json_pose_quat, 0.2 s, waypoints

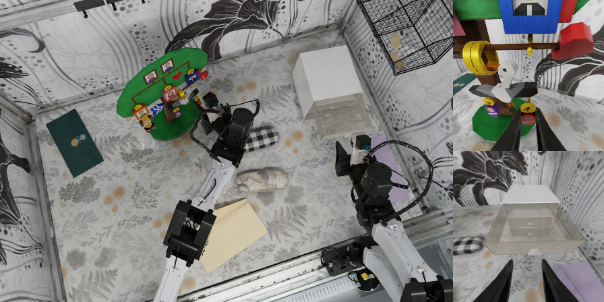R 305 -361 124, 92 -15 -37, -16 -99 -1, 44. L 564 9 130, 91 37 -18, 37 -93 -2, 19. Camera 116 69 1112, 27 -9 -96, -31 -95 0
{"right": {"position": [0.305, -0.361, 0.124], "rotation": [0.042, 0.824, -0.068, 0.561], "gripper": 0.044}, "left": {"position": [0.564, 0.009, 0.130], "rotation": [0.130, -0.755, -0.138, -0.628], "gripper": 0.019}}

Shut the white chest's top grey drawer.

{"left": {"position": [0.567, 0.010, 0.131], "rotation": [0.124, -0.753, -0.134, -0.632], "gripper": 0.000}}
